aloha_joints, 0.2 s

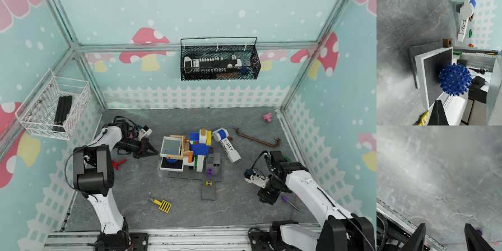R joints 4 67 40 -62 -2 -47, 164 -286 68, 1 3 -100, 77 -63 -1, 52. L joints 4 110 79 -65 56 15, 346 193 125, 1 -83 -56, -12 -56 82, 0. Camera -121 48 892, 63 -1 -77, -1 -100 0
[0.078, 1.918, 1.385, -1.139, 0.971, 0.265, 0.00, 0.066, 1.170, 0.698, -1.085, -0.030, -0.820, 0.55]

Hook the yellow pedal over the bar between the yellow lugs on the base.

[0.083, 1.940, 1.395, -1.156, 0.959, 0.270, 0.00, 0.218, 1.100, 0.648, -1.017, -0.122, -0.660, 0.55]
